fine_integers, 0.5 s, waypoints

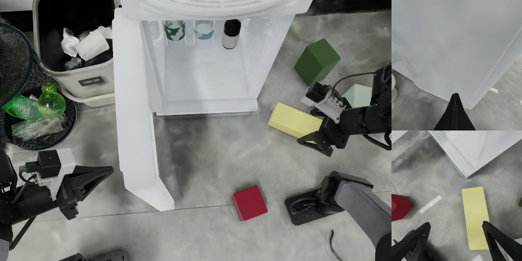R 180 -305 123, 36 44 -82, 66 -74 -10, 91. L 174 166 239, 17 -96 -24, -97 -21 13, 0. Camera 24 34 745, 34 -10 -94, -28 -96 0
17966,-30470,12343,-25740,-9386,-7399,9144,17396,16567,23897,15864,-11576,11164,0

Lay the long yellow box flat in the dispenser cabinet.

19938,-33867,9259,-25406,-10886,-8895,9197,17397,16568,23897,15864,-11577,11164,0
